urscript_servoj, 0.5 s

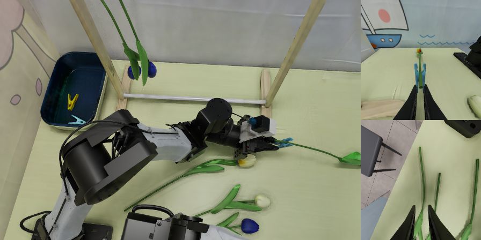R joints 85 104 73 -51 -8 -34, 11 49 59, -12 16 -98, 88 48 -3, 25. L joints -49 130 66 48 44 10, 263 -176 69, -8 -98 -20, -100 7 2, 14. Camera 60 -2 715, 36 9 -93, 10 -99 -6
servoj([1.4749, 1.8085, 1.2689, -0.8879, -0.1316, -0.5894]) # right
rq_move(187) # right
servoj([-0.8597, 2.2707, 1.1553, 0.8380, 0.7704, 0.1685]) # left
rq_move(216) # left

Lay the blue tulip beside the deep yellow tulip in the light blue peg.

servoj([1.4844, 1.8053, 1.2731, -0.8397, -0.1383, -0.5811]) # right
rq_move(184) # right
rq_move(233) # left
